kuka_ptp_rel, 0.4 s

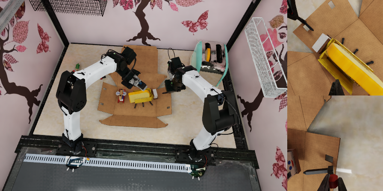R joints 21 96 71 -50 2 8, 337 -180 98, 26 7 -96, 23 -97 -1, 13. L joints -31 113 96 -58 30 95, 320 4 131, -8 -54 -84, -76 58 -30, 0. Camera -184 -35 915, 50 1 -87, 6 -100 2

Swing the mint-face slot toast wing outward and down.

R: PTP_REL {A1 -0.03, A2 -0.06, A3 -0.09, A4 0.01, A5 0.06, A6 0.02}
R: GRIP(7.2)
L: PTP_REL {A1 -2.94, A2 -4.18, A3 -6.23, A4 2.96, A5 -0.13, A6 -2.68}
